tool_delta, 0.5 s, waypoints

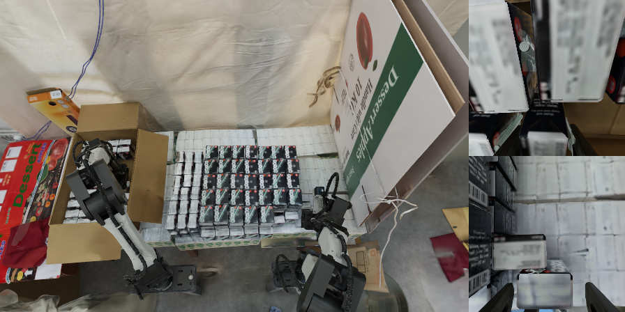R 293 965 291, 2 87 50, 100 -1 -2, 67. L -440 983 415, 1 100 -1, -6 1 100, 43. Camera 967, 0 87 49, 100 0 0

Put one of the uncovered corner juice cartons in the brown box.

R494496507500501502501 L500500500500499500499
